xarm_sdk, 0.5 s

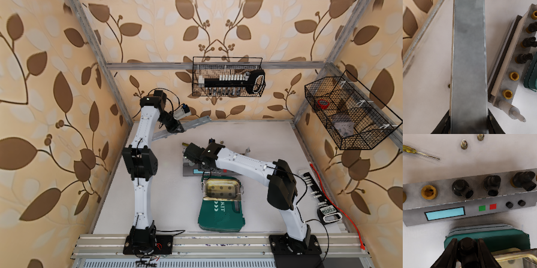R 310 32 144, 49 -13 -86, -14 -99 7, 26. L 482 186 223, 22 -52 -82, -91 -42 3, 38. Camera -144 71 879, 67 1 -75, 0 -100 -1
right.set_servo_cartesian([309.6, 32.3, 143.8, 175.6, -30.2, -5.8])
right.set_gripper_position(216)
left.set_servo_cartesian([481.9, 185.9, 222.8, 178.2, -34.5, -64.3])
left.set_gripper_position(311)

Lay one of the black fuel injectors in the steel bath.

right.set_servo_cartesian([246.8, -0.4, 152.9, 178.6, -2.6, -4.7])
right.set_gripper_position(0)
left.set_servo_cartesian([482.1, 185.6, 222.8, 178.2, -34.4, -64.2])
left.set_gripper_position(0)
